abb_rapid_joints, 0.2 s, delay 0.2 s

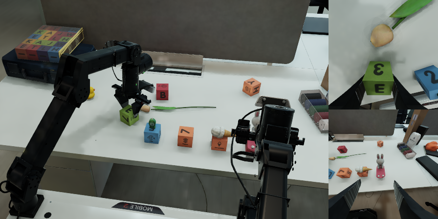R joints -7 17 32 -40 -2 0, 213 -317 196, 88 -6 -47, -7 -100 -1, 74. L joints -26 141 131 -82 -1 5, 426 117 36, -7 4 -100, -49 -87 0, 46. Camera -461 -166 762, 78 14 -61, 17 -98 0
T_ROB_R: MoveAbsJ [-6.8,17.4,32.1,-39.7,-1.5,-0.4], vmax, fine, tool0;
T_ROB_R: g_MoveTo 74.3;
T_ROB_L: MoveAbsJ [-25.6,141.2,130.9,-82.5,-1.4,5.1], vmax, fine, tool0;
T_ROB_L: g_MoveTo 46.1;

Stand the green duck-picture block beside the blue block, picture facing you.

T_ROB_R: g_MoveTo 75.1;
T_ROB_L: MoveAbsJ [-25.5,141.9,131.6,-83.0,-1.2,5.2], vmax, fine, tool0;
T_ROB_L: g_MoveTo 28.0;
